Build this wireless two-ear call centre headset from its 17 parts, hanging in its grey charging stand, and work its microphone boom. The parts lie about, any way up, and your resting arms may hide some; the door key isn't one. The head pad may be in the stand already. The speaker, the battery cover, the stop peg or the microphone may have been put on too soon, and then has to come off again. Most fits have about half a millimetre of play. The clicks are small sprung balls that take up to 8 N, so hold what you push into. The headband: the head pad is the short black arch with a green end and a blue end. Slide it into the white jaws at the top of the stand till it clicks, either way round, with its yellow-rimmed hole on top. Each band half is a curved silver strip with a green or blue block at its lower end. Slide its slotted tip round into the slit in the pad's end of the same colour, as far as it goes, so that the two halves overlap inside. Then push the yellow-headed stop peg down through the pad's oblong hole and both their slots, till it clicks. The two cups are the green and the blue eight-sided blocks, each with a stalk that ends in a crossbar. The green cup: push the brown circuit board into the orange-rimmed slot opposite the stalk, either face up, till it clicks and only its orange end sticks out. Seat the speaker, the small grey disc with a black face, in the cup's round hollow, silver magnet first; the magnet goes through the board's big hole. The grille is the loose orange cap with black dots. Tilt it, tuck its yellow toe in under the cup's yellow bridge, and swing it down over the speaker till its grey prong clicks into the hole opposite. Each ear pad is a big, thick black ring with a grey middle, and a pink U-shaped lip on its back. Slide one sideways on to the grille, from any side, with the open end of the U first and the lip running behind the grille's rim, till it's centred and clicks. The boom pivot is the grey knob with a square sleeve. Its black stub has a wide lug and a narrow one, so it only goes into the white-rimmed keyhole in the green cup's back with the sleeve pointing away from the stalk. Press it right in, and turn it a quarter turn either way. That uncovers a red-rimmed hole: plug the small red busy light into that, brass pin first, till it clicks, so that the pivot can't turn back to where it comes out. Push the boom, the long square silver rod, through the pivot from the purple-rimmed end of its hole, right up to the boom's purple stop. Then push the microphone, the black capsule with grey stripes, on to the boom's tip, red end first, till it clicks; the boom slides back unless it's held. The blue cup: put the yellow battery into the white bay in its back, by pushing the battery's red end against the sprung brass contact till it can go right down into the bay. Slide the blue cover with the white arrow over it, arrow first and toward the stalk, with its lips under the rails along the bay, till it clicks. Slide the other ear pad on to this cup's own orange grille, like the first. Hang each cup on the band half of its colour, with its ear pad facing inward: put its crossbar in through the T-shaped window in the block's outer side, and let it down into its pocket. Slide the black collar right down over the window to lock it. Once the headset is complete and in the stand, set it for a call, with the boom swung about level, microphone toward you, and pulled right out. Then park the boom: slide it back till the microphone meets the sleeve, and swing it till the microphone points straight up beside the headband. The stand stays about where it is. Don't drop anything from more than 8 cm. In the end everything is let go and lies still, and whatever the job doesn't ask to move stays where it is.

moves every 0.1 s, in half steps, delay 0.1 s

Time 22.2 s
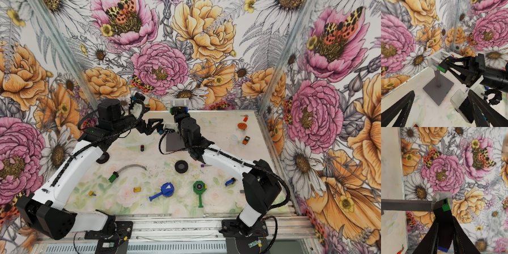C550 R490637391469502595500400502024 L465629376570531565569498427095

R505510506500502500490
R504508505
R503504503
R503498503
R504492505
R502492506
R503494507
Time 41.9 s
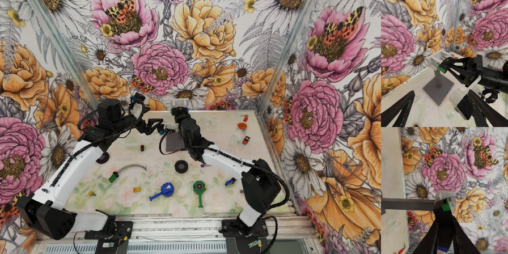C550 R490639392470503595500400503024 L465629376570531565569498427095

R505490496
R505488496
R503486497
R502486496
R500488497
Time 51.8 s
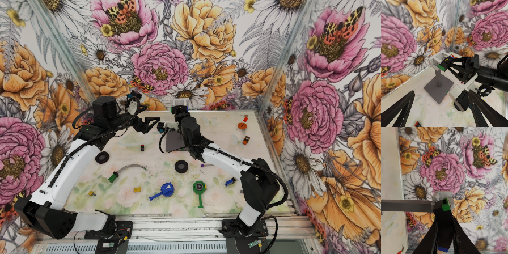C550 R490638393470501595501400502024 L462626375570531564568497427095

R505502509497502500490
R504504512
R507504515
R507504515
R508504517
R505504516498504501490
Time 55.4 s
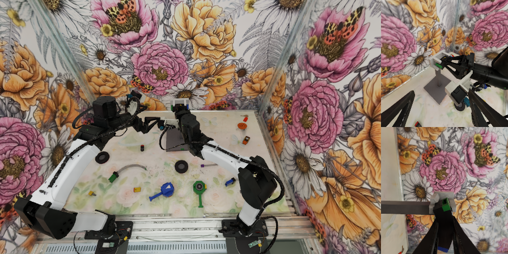C550 R490638397471502596501400502024 L462626375570531564568497427095

R498500523
R498500523500498500490
R499500521
R500502526
R503502526
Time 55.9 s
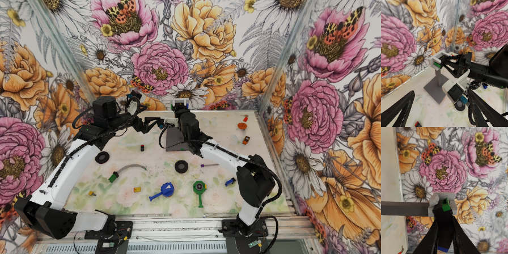C550 R490638399471502596501400503024 L462626375570531564568497427095

R504504527502500499490
R505504525
R506504523
R505504522
R505502522
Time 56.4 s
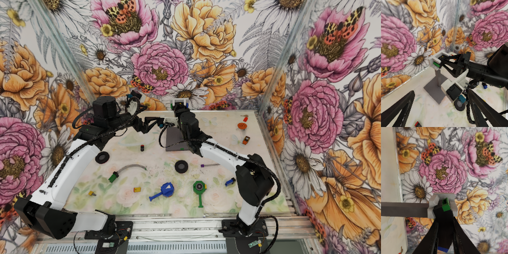C550 R490638399471502596500400502024 L462626375570531564568497427095

R505502522
R506504521
R505504519
R505504519
R505502519
R506502521
R504502515
R503502510503496500490
R502502506506496501490
R501500502506494501490
R501500504507494499490
R499500506506494501490
R499500506507494499490
R499500506507494499490
R499500506504496499490
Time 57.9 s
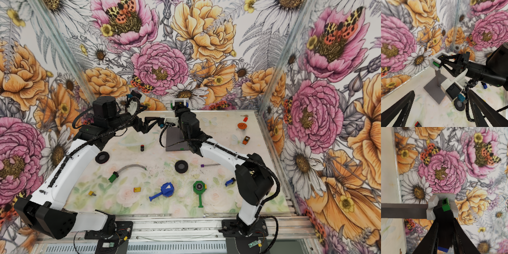C550 R490638400470501595501400501024 L462626375570531564568497427095

R501500507
R500502510502498499490
R502502512502500499490
R500502510
R500500510
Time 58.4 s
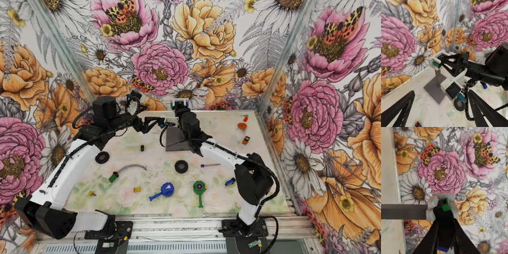C550 R490638401470500595502400501024 L462626375570531564568497427095

R502502509
R501500507
R501502507
R502502506
hold
hold
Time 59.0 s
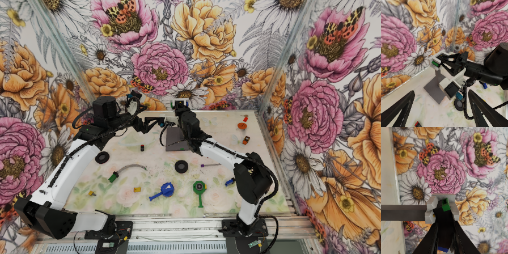C550 R490638401470500595502400500024 L462626375570531564568497427095

hold
R477476485505490503490
R456450468512480511490
R460454470510482510514
R464458475509484508512
R470464478509486508510
R474472480507488505500
R474476480507488505500 L500500500500500500460
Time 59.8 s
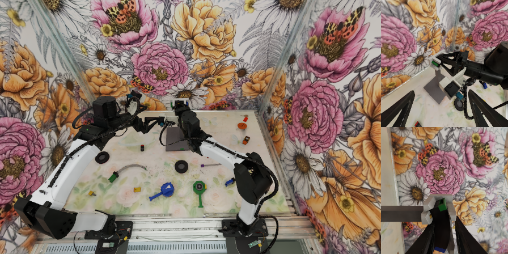C550 R490637401469499595502400499035 L462626375570531564568497427095

R472476479505488506500 L500500500500500500460
R472476479505488506500 L500500500500500500461
R472476479507488505500 L500500500500500500481
R472476479507488505500 L500498500500500500490
R472476479505488506500
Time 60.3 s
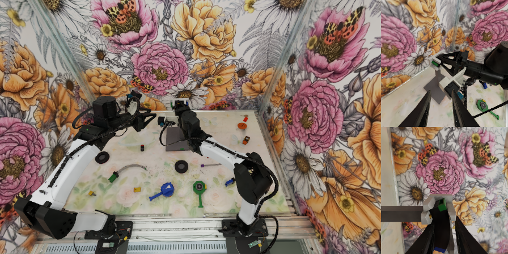C550 R490637401469499595502400499035 L462626375570531564568497427037

R474478480504488505500
R479478484504490505500
R483478485504492505500
R484480487504494505500
R486480486504494505500
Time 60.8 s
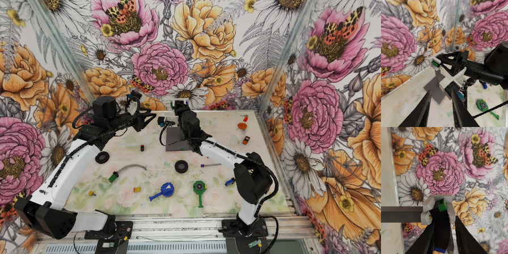C550 R490637401469499595502400499035 L462626375570531564568497427037

R487480487504494505500
R488480489504494505500
R492480491504496505500
R494480492504496505500
R497468464509488518500 L474518487499502508500
R498454437512482531500 L447532473497506515500
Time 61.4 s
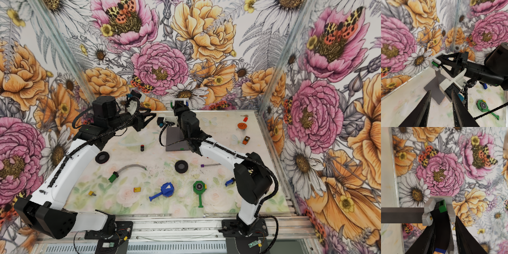C550 R489637401468499595503400500035 L462626375570531564568498427037

R505456417511464555500 L417568464492502535500
R510456414511450574500 L407598452487500551500
R522486436503438580500 L420628446479506569500
R536538468489436573500 L430650449472508580500
R547582495478438559500 L433660452465516587500
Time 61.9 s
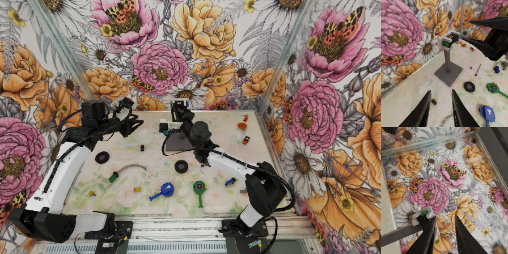C550 R490628384441468574549413502035 L445642371553556563567517428037

R551594500473440550500 L431662456462522590500
R543604509471448537500 L430660459459532590500
R541610516467456526500 L429648457458538588500
R539606525467472514500 L432634457456548582500
R540604534468484505500 L432628457453554579500
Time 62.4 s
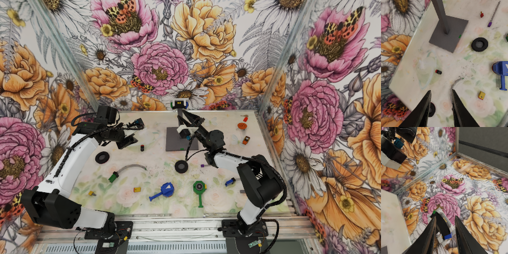C550 R495636383428458555562426525035 L434668368527587540544526414037

R534592539472498500500 L439624459450556572500
R528588541472508494500 L443620458446558564500
R524586542472512494500 L456604468452550549500
R525586544472514491500 L468590477459542538500
R525586547472516491500 L481570474469528522500
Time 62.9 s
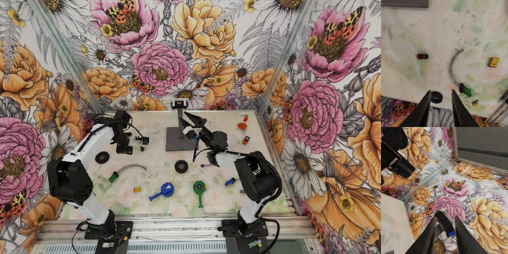C550 R497637382425456550562428530035 L424691366500599510509510401037

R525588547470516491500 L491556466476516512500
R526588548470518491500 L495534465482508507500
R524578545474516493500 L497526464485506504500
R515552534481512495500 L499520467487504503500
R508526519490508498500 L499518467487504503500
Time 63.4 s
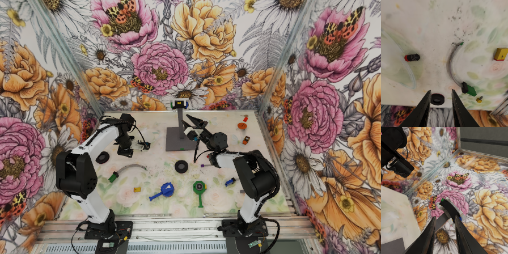C550 R499647387427465559562429535035 L423696366496600506503506400037

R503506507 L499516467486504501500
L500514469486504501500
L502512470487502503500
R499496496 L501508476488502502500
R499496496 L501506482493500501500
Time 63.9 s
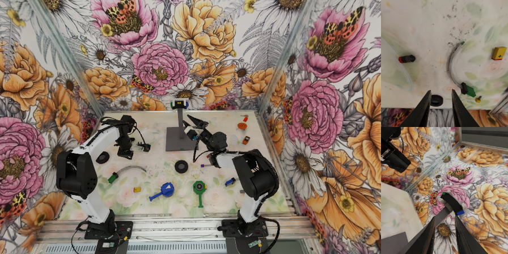C550 R500648388428466560562430535035 L423698363495600502502502400037

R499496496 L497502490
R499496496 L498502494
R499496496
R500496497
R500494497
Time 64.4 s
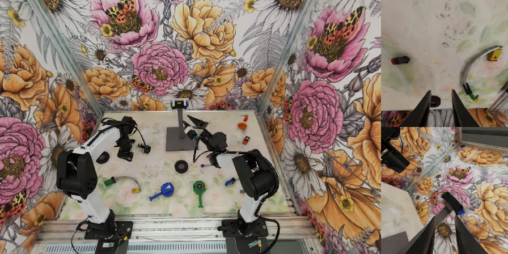C550 R500649388428467561562430535035 L423698362495600500502500400037

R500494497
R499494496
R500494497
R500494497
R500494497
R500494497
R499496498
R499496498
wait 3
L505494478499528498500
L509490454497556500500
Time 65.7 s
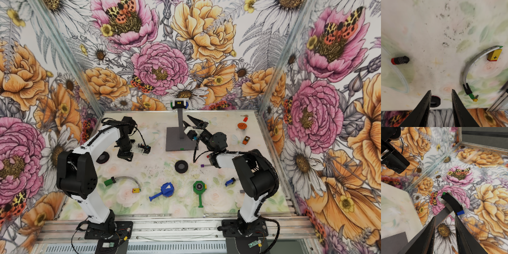C550 R500648388428466560562430535035 L423699361495600499500499400037

L514482422499576498500
L522474403500586497500
L521476411504576499500
L522480428506564498500
L512504452502542499500
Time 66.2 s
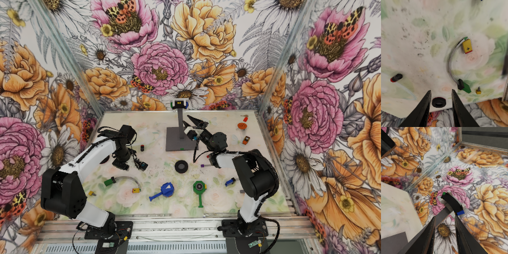C550 R500648388428466560562430535035 L426695344496600504457501410037

L505524462496524501500
L502524480494512499500
L505514496497506500500
L506502508
L505500506
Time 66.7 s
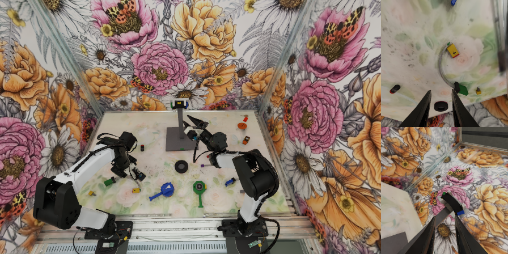C550 R500648388428466560562430535035 L426697338495600501449498414037

L505500506
L505500506
L504500505
L504500505
L504500505
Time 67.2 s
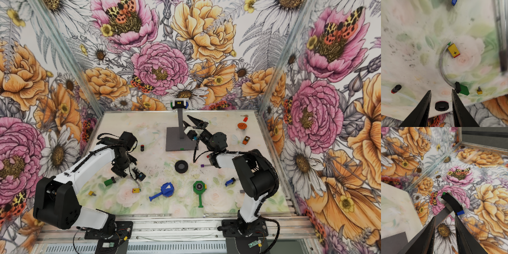C550 R500648388428466560562430535035 L426698338495600501448499415037

L503500503
hold
L503498503
L503498503
hold
